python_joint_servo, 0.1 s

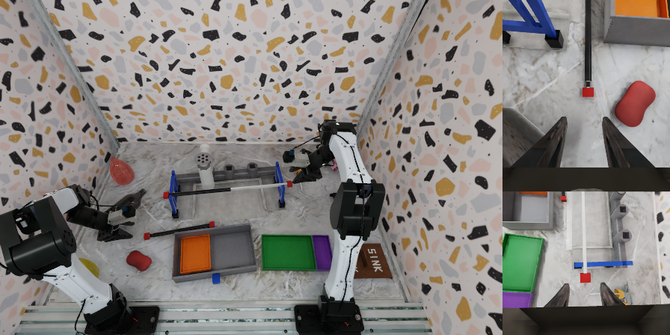R joints -3 122 119 -87 -35 -100, 412 -227 185, 3 57 -82, 99 10 11, 45. L joints 30 103 62 -62 32 112, 267 351 62, 10 -56 -83, -98 -18 1, 46. Camera -128 -58 873, 64 -2 -77, -1 -100 1
right.servo_j([-0.047, 2.131, 2.075, -1.516, -0.609, -1.752])
right.gripper.move(0.045)
left.servo_j([0.517, 1.802, 1.080, -1.073, 0.557, 1.957])
left.gripper.move(0.046)

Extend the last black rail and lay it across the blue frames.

right.gripper.move(0.046)
left.servo_j([0.523, 1.804, 1.071, -1.073, 0.557, 1.969])
